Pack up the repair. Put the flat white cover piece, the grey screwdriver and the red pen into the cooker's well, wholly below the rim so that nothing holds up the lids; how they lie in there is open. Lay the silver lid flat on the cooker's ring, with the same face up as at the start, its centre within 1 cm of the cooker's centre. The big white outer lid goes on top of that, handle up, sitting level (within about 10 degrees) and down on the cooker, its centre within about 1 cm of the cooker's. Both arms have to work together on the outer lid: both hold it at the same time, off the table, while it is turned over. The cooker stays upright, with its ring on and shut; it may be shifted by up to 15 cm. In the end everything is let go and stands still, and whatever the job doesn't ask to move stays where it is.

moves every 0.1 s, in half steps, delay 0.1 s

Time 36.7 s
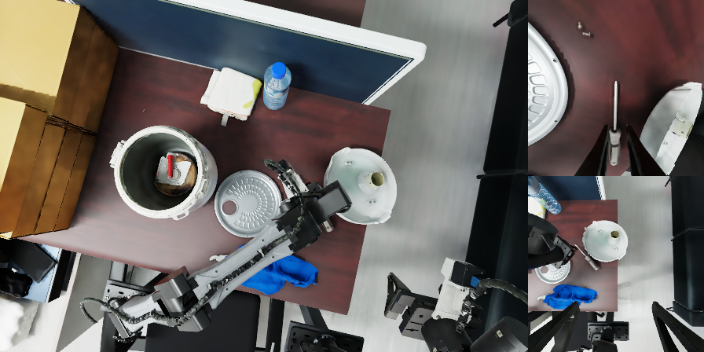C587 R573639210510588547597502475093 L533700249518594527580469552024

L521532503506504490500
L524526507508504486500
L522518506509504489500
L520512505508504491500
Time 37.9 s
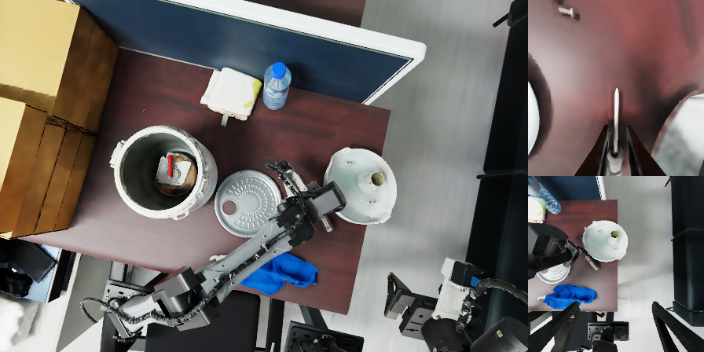C587 R573639210510588547597502475093 L535710250523593530578464550024

L504496497
L503494499
L502490501
L501488503
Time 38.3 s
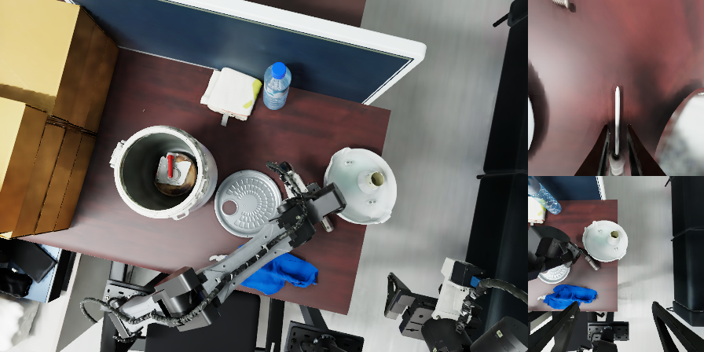C587 R573639210510588547597502475093 L536711250524592530579464549024

L501488503
L501488503
L501488503
L501488503
L501490503
L501490503
L499490502
L499494502
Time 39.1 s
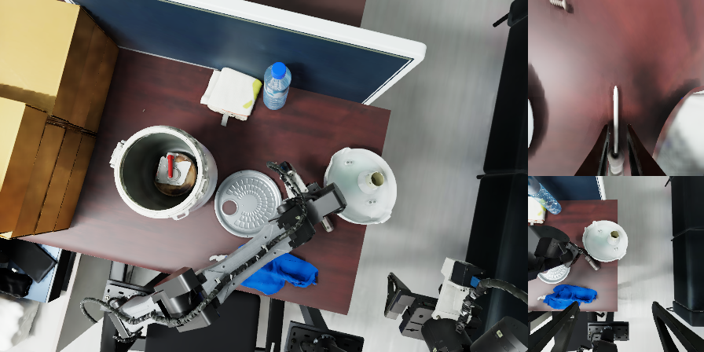C587 R573639210510588547597502475093 L536710250524592530579463549024

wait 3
L498504499
hold
L498504499
hold
L498502499499500502494
L500502500499500502494
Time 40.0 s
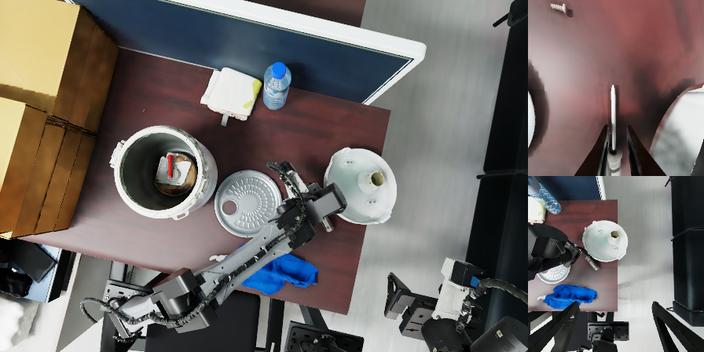C587 R573639210510588547597502475093 L536709250525592531579462548023

L501502498499500502488
L500502500499500502489
L502500501500500500492
L503500502500500500495
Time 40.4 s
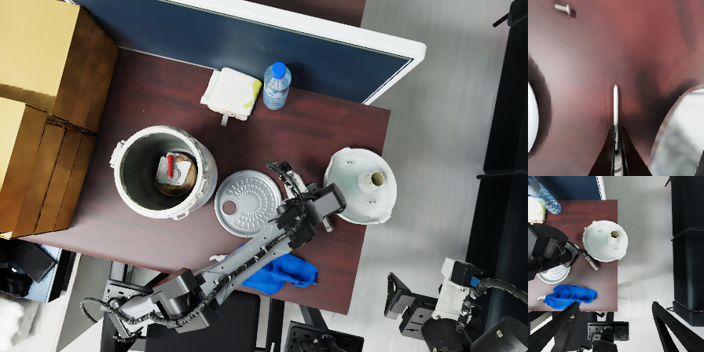C587 R573639210510588547597502475093 L536709250524592530579463549007

L504500500500500500495
L504500500
L501506498
L499512497
